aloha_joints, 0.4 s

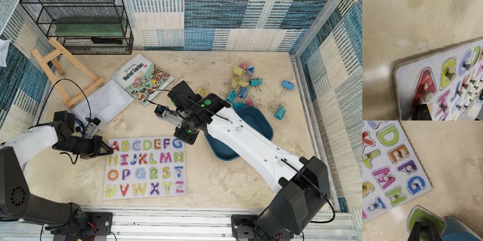R joints 40 102 88 -60 -4 -26, 291 -38 133, 14 23 -96, 92 -40 4, 8. L joints 11 97 46 -45 39 9, 248 243 18, 3 -65 -76, 6 -76 65, 0. Camera 47 -41 791, 40 2 -92, 2 -100 -1
[0.189, 1.694, 0.810, -0.790, 0.688, 0.162, 0.00, 0.704, 1.780, 1.529, -1.042, -0.075, -0.447, 0.09]

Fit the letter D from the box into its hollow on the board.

[0.188, 1.701, 0.791, -0.768, 0.615, 0.149, 0.00, 0.810, 2.018, 1.823, -1.190, -0.124, -0.723, 0.00]
